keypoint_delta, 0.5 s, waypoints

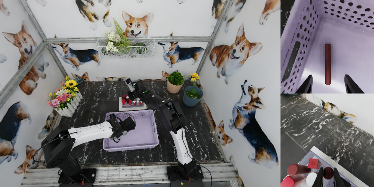R -79 784 659, -53 61 59, 74 -1 67, 17. L -151 819 361, -20 87 45, 91 0 40, 53. Camera 889, 0 77 64, 100 0 0

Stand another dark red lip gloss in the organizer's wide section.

R500503499510500508492501492 L500500500504500502496500498
